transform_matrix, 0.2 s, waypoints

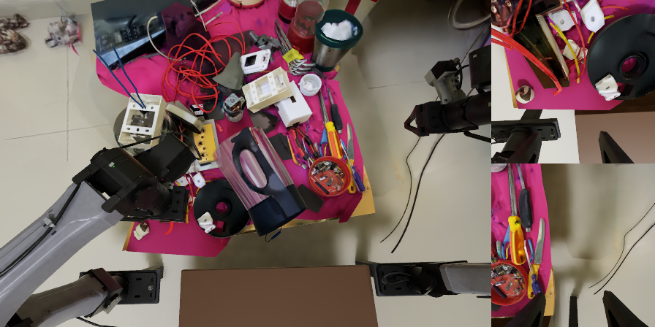R 367 -365 189, 29 2 -96, 8 -100 0, 59. L 182 229 150, -7 1 -100, -8 -100 -1, 58. Camera 113 63 730, 29 -2 -96, -3 -100 1
right matrix: 0.953 0.084 0.291 0.367 0.081 -0.996 0.021 -0.365 0.292 0.003 -0.956 0.189; gripper: 0.059
left matrix: 0.994 -0.080 -0.073 0.182 -0.079 -0.997 0.014 0.229 -0.074 -0.008 -0.997 0.150; gripper: 0.058

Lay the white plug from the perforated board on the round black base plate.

done
